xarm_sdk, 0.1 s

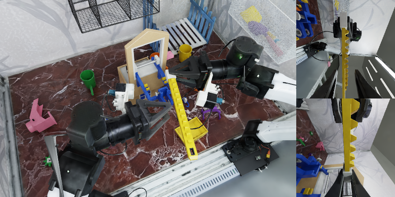R 199 -27 384, 25 97 6, 3 -7 100, 16. L 95 50 399, 1 -100 -8, 3 -8 100, 41. Camera -105 181 857, 47 -21 -86, -40 -92 0
right.set_servo_cartesian([198.9, -27.0, 384.1, 86.8, -2.6, 165.6])
right.set_gripper_position(148)
left.set_servo_cartesian([95.2, 50.5, 399.4, 94.7, 1.7, 0.9])
left.set_gripper_position(383)

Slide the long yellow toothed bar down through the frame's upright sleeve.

right.set_servo_cartesian([199.1, -27.1, 386.2, 86.2, -2.2, 165.2])
right.set_gripper_position(0)
left.set_servo_cartesian([94.5, 50.7, 399.3, 95.1, 2.0, 0.9])
left.set_gripper_position(395)
